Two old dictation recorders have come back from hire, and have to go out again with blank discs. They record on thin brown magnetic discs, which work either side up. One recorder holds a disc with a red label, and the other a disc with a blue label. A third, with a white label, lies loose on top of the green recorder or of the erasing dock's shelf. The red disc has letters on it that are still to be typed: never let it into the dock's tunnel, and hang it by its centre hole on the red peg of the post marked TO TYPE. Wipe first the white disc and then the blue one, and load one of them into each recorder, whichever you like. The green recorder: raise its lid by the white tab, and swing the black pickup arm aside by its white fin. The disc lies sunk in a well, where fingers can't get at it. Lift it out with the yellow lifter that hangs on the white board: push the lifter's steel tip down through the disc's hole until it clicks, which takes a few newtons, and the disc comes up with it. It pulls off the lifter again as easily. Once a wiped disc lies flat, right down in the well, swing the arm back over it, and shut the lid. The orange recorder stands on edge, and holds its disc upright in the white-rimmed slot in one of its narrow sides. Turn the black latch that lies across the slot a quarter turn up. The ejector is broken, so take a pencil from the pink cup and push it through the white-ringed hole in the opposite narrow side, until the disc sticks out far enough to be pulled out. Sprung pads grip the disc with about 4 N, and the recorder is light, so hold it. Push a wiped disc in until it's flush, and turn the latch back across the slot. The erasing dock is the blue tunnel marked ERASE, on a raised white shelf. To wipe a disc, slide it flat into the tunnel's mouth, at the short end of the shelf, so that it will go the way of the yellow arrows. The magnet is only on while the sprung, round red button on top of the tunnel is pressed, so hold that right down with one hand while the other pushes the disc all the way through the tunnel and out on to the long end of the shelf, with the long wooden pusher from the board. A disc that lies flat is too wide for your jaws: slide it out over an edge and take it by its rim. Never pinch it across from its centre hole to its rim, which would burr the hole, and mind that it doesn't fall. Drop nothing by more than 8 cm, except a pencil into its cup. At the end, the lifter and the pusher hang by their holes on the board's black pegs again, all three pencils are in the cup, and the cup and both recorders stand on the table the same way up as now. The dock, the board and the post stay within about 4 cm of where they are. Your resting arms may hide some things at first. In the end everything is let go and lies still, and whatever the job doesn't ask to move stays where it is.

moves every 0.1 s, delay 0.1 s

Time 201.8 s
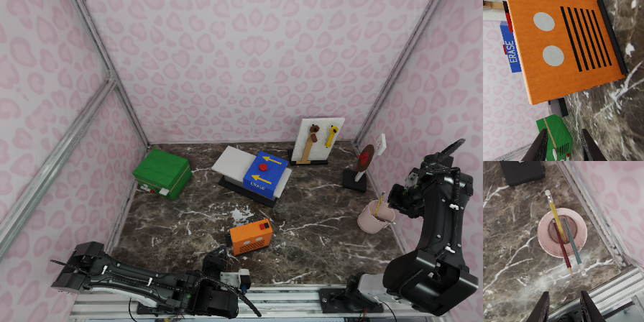C551 R628667336514597521584499446031 L485691310528546584485589457034

L501498500
hold
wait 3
R496500499503507500500 L500503505
R493500499505514499500 L501505511
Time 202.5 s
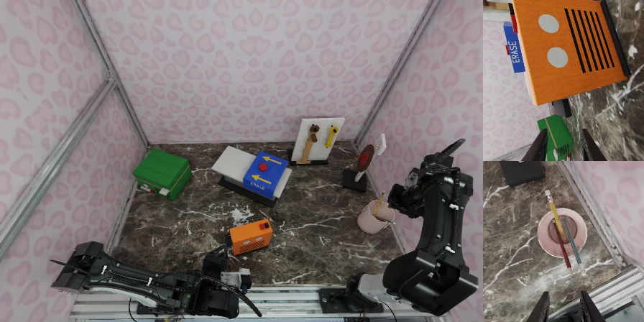C551 R628668336514597521584499446031 L486690310529545585486589457034

R491500498508521498500 L502507513
R492497499510524496500 L502512512499503502500
R495497499511526495495 L504513507499504503500
R497498500511528495495 L505512505498504502500
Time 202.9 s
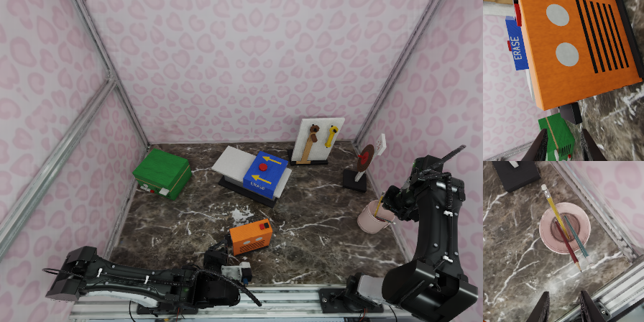C551 R623669335518596523575502433029 L486690314527544586488590458034

R498499500512528496500 L506512504498504502500
R500499499513529496500 L505513505498503501500
R501499498513529495500 L505513505498503501500
R501499498514529495500 L506512505498503500500
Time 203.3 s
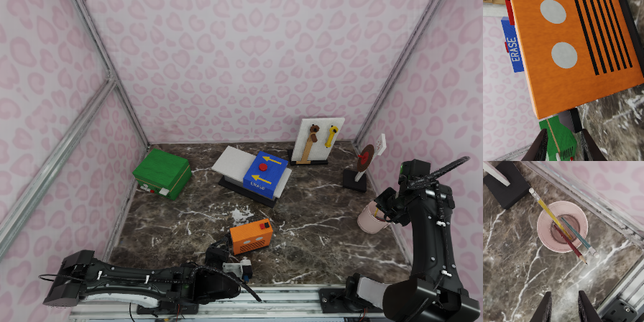C551 R620670334527593526554508416026 L486692317527544586486590459034

R501499499515528495495 L505511503498503500500
R502500498515529496495 L504510500498503500500
R503500498516529496500 L504508499495505498500
R504501498516528496500 L503507498492506495500
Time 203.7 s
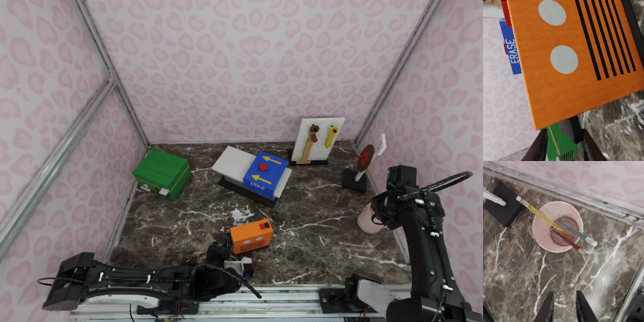C551 R618672333535589529533517407022 L488692318528544585486590458034

R505502498517528496500 L502506498490506493500
R506501498517528495500 L503505497489507493500
R506501498518528495500 L503506497489507494495
R507502498518528495500 L504506496489507494495
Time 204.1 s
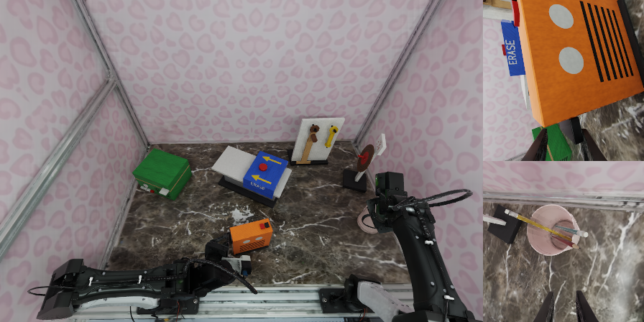C551 R616675331543585530512528405022 L487691319534549581491587451032

R509503498519527495500 L504506495489507494494
R510503498519527495500 L505505495489507494500
R511502499519526495500 L505504496488507494500
R512501500518525495500 L506503496488506493500
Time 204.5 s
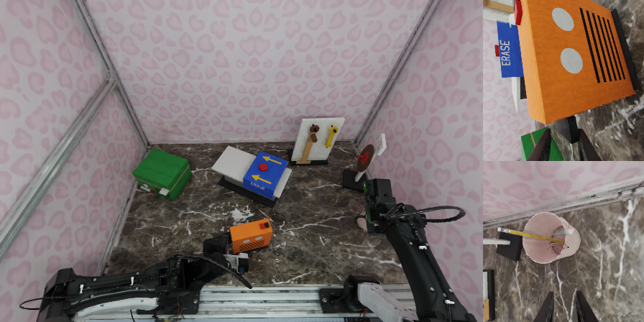C551 R616679330552580531491541409022 L487692319539554575495582444027

R516503502516521495500 L507501495488506493495
R519505503513518495500 L508499494488506492495
R519505504510513495500 L508496495489506491495
R519503505509510495500 L509495496489505491500
